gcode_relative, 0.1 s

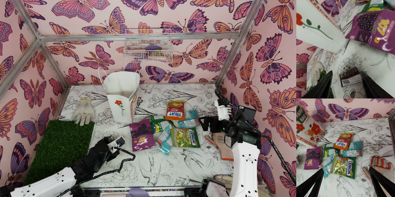R 283 -324 243, 73 29 -62, 19 -95 -23, 94. L 243 149 101, 82 -26 -51, -56 -58 -59, 60. Camera -112 -30 898, 63 -1 -78, -2 -100 0

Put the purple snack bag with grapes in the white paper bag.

T1 G91 G1 X-7.3 Y0.3 Z10.6 A1.1 B0.7 C0.8 S93.8
T2 G91 G1 X-7.3 Y-11.9 Z-0.3 A2.3 B-0.4 C-2.3 S59.9
